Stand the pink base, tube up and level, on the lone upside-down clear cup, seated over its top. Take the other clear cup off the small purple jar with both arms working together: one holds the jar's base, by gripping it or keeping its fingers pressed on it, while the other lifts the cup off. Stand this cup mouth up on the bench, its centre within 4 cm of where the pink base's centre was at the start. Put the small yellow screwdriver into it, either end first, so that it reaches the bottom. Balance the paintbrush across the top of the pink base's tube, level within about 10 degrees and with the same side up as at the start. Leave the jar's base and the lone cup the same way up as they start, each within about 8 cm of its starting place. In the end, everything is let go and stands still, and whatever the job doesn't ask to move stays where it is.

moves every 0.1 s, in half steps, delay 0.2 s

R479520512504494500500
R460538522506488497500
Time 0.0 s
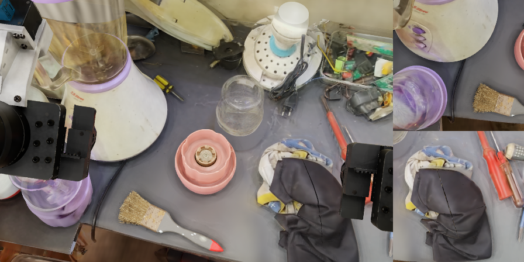C563 R553596283507587548599499486095 L463596298505588547599502485095

R454540522508486497500
R454532528512488497500
R455528536518490496500
R445536541518486496500
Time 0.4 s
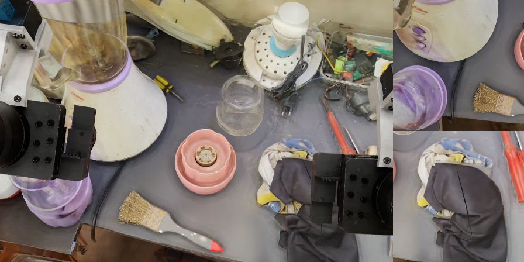C563 R548603285503588547600500493095 L463596298505588547599502485095

R461524533516490497500
R463522537518492496500
R459524540520492496500
R445538541520486496500
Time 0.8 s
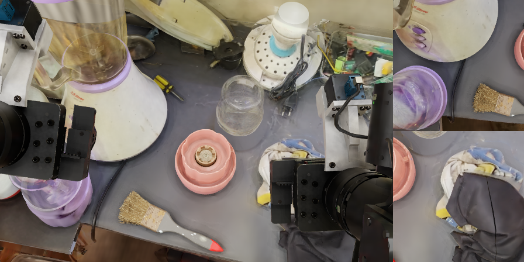C563 R539611289499586551600499503095 L463596298505588547599502485095

R459524534518490498500
R461522537520492498500
R457520542522490498500
R446534545520486496500
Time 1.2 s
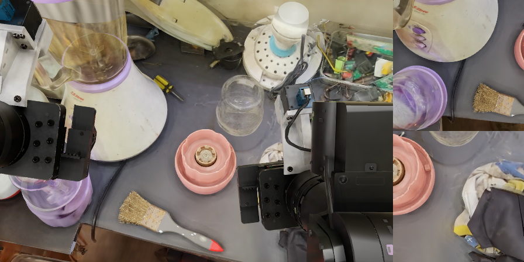C563 R531619293496584554599498511095 L463596298505588547599502485095

R459522538518490498500
R459520542518492498500
R461522541516492499500
R459528538514492499500
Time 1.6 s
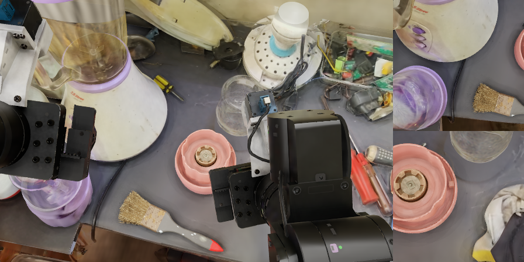C563 R523626297492581558598496519095 L463596298505588547599502485095

R465528533512492499500
R472520528512496499500
R480508524510498499500
R484504521510498499500
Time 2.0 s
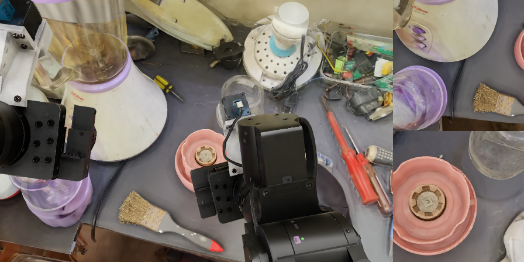C563 R517631301489579561597495524095 L463596298505588547599502485095

R486506519508498499500
R485510515506498499500
R485512513
R485512513504498500500
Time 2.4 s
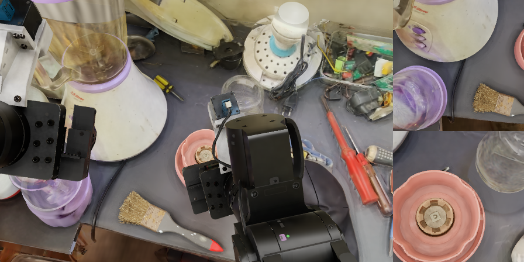C563 R515632303488576563596494526095 L463596298505588547599502485095

R485512513506498499500
R489510511
R493506509
R495500508
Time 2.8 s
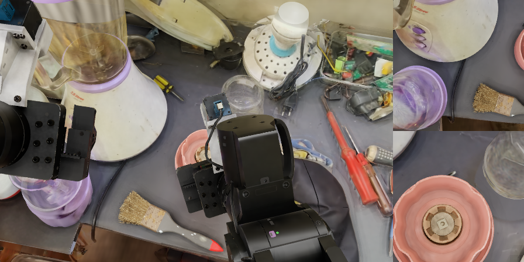C563 R512635304487576564596494528095 L463596298505588547599502485095

R497500506
R496502504
R498502504
hold
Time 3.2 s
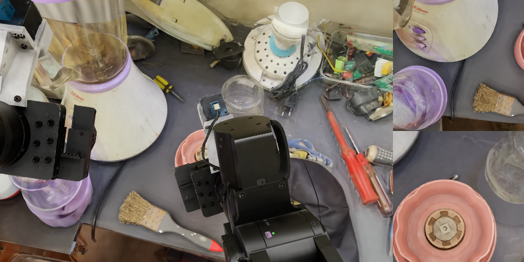C563 R512635305486575565596493528095 L463596298505588547599502485095

hold
hold
hold
R498512502490496499500
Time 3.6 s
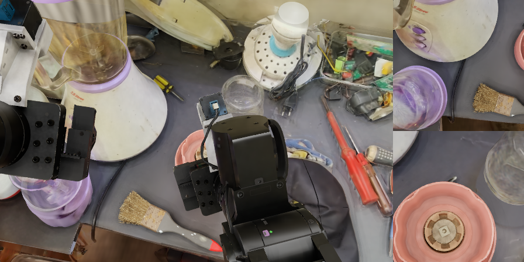C563 R512635305487574565596493527095 L463596298505588547599502485095

R497526506482494500500
R493542513470490499500
R489546517464488499500
R486538519468486501500
R487536517470488503500
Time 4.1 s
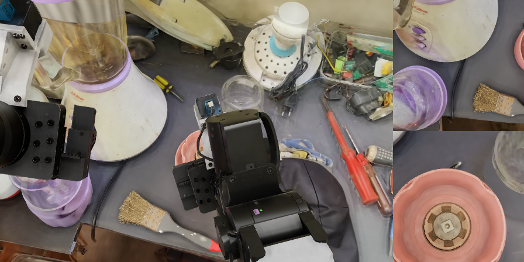C563 R511642307488581557596494529095 L463596298505588547599502485095

R487530515478490504500
R486522519488492503500
R486516519494492504500
R486508519498494504500
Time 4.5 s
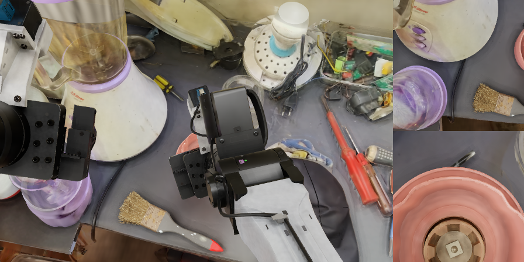C563 R509649310487588545595498533095 L463596298505588547599502485095

R488500523502494504500
R488494525504494504500
R490494525504494506500
R488496525502496504500
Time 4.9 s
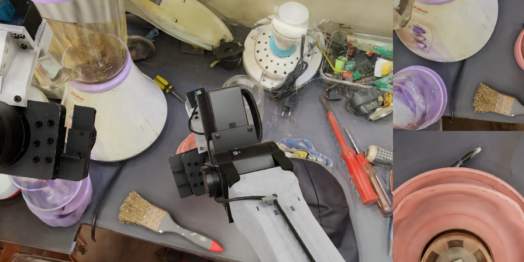C563 R508654312487590542594499533095 L463596298505588547599502485095

R490494521502496504500
R490492521502496504500
R490492519502496504500
R489490517502496504500
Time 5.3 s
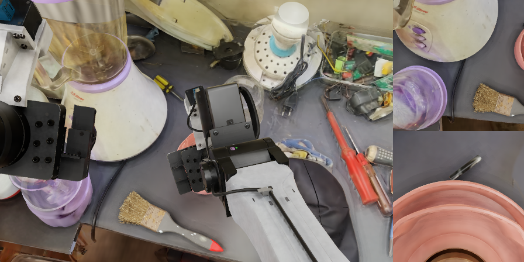C563 R508655314487590542594499533095 L463596298505588547599502485095

R491492515502496504500
R491490513502496504500
R491488511502496504500
R493490511500496504495
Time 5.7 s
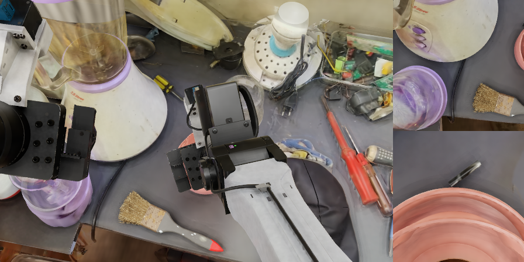C563 R508656315486589543594499533095 L463596298505588547599502485095

R493490509500496504495
R493488509500496504490
R494490504500496504490
R496494500500496502490
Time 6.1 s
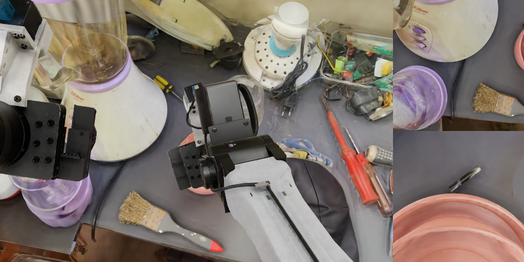C563 R507655316486589543594499533089 L463596298505588547599502485095

R500498498498498500490
R500498500500498500495
R500498500500498500495
R500498500500500500495
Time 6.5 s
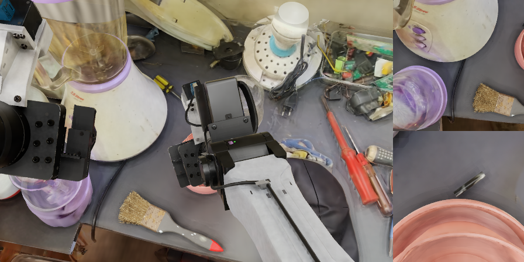C563 R507655316484589543594500535083 L463596298505588547599502485095

R500498500500500500505
hold
hold
hold
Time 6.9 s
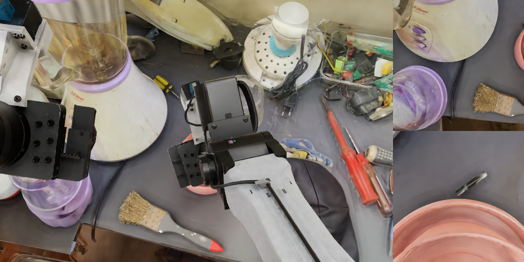C563 R506655316484589543594500535083 L463596298505588547599502485095

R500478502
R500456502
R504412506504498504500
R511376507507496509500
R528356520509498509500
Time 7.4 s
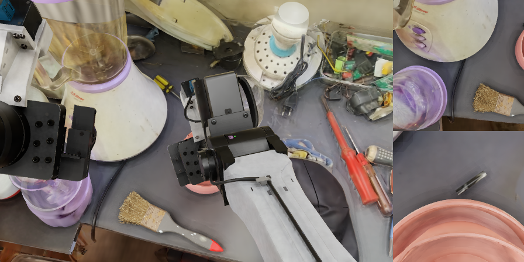C563 R506652316484590541594500535083 L463596298505588547599502485095

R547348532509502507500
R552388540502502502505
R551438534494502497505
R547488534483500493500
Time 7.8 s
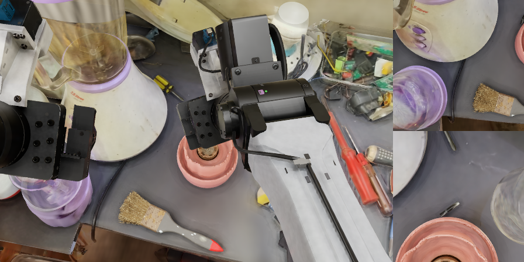C563 R511628324480585549594502535078 L463596298505588547599502485095

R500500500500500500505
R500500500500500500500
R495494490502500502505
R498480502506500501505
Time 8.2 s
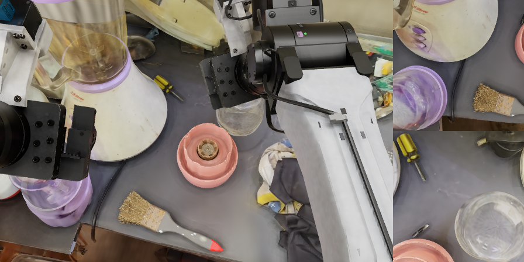C563 R517622331482585550594501533072 L463596298505588547599502485095

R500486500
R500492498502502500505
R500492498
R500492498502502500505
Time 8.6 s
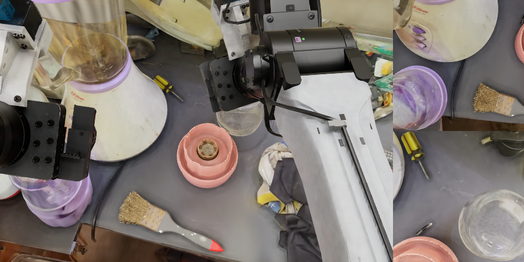C563 R516621331481584551594501533067 L463596298505588547599502485095

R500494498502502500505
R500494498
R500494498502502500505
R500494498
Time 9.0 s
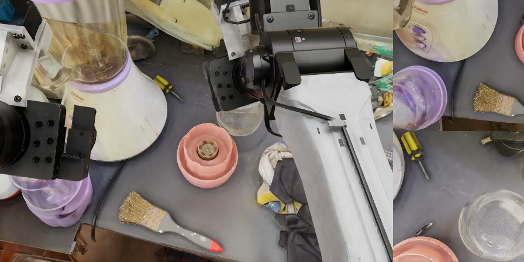C563 R516621331481584551594501533060 L463596298505588547599502485095

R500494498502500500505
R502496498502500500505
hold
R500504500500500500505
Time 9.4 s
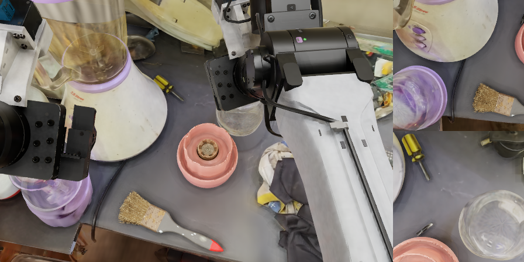C563 R516620331481584552594501533053 L463596298505588547599502485095

R500508500
R500508498498500498505
R500508498498500498505
R500506500
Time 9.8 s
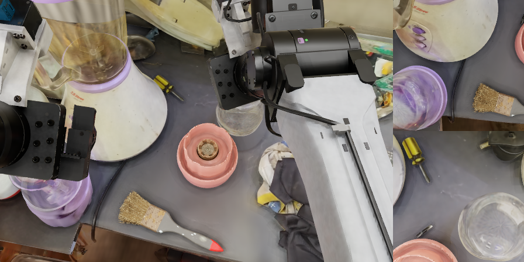C563 R516619331481583553594500533047 L463596298505588547599502485095

R502506500498500500505
R502504500
R502504500498500500505
R502504500498500500505
